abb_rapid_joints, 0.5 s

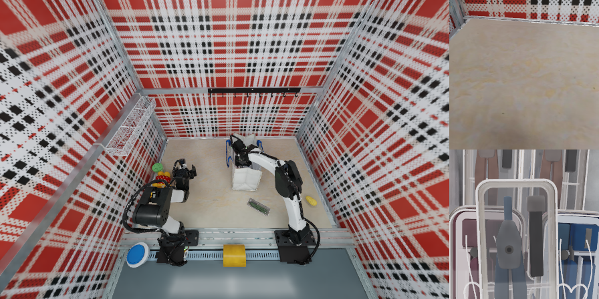R joints 34 125 104 -51 13 32, 431 -58 85, 37 -2 -93, 0 -100 3, 42. L joints -4 90 21 49 -15 -2, 388 321 108, 93 19 -32, 19 -98 -3, 91. Camera -122 58 895, 64 0 -77, 0 -100 -1
T_ROB_R: MoveAbsJ [34.1,125.4,104.0,-51.2,13.0,32.0], vmax, fine, tool0;
T_ROB_R: g_MoveTo 42.2;
T_ROB_L: MoveAbsJ [-3.9,89.5,20.8,49.4,-15.1,-2.5], vmax, fine, tool0;
T_ROB_L: g_MoveTo 91.4;

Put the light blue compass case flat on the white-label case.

T_ROB_R: MoveAbsJ [34.1,123.4,106.4,-53.3,13.2,32.4], vmax, fine, tool0;
T_ROB_R: g_MoveTo 31.5;
